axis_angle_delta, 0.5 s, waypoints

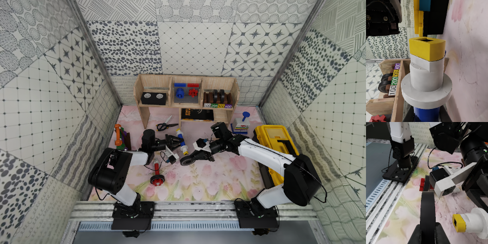R 199 11 201, -24 87 -42, 97 26 -2, 16. L 306 70 166, 25 -96 -13, -6 12 -99, 24. Camera -122 72 881, 62 -1 -78, 0 -100 1

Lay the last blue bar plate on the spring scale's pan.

right position: 0.0 0.4 1.7; rotation: 0.83 -0.40 0.39 4.1; gripper: 0.0
left position: -0.1 -0.1 0.2; rotation: -0.40 -0.65 -0.65 0.6; gripper: 0.0
